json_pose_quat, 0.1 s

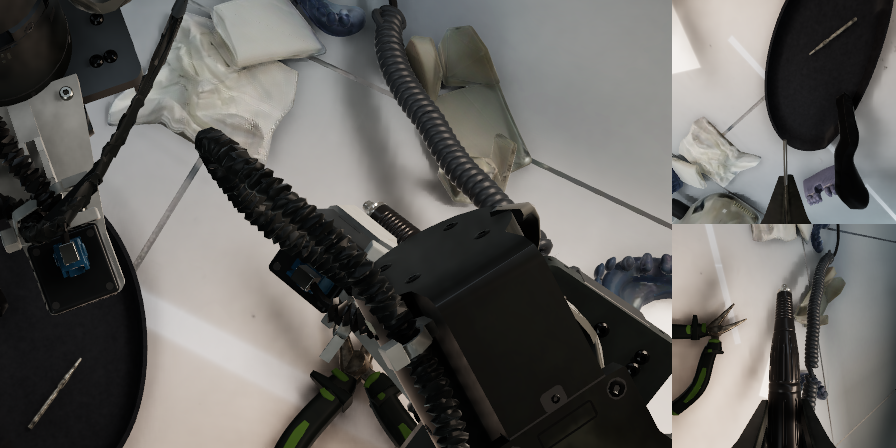R 206 -45 91, 54 28 -79, 84 -19 50, 23. L 195 186 74, 0 -4 -100, -75 66 -3, 1. Camera -24 -77 753, 34 17 -93, 47 -88 1
{"right": {"position": [0.206, -0.045, 0.091], "rotation": [0.078, 0.707, 0.630, 0.312], "gripper": 0.023}, "left": {"position": [0.195, 0.186, 0.074], "rotation": [0.007, 0.412, -0.911, 0.021], "gripper": 0.001}}

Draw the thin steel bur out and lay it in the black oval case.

{"right": {"position": [0.203, -0.036, 0.106], "rotation": [0.021, 0.719, 0.624, 0.305], "gripper": 0.000}, "left": {"position": [0.187, 0.190, 0.067], "rotation": [0.001, 0.381, -0.925, -0.005], "gripper": 0.000}}
